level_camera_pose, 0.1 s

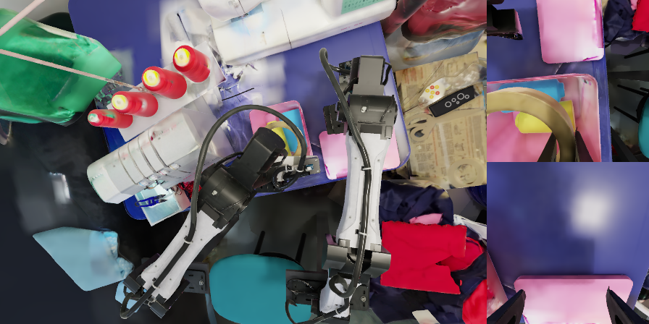R 77 775 34, -1 100 3, 98 0 22, 79. L -73 701 -72, 35 93 8, 15 3 -99, 16. Camera 839, -23 97 -10, 97 24 0
R519694259499600503598500522079 L482675232535593508515503401016

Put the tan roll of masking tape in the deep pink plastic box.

R520695259499600503598500521080 L482674234536593510515505401000
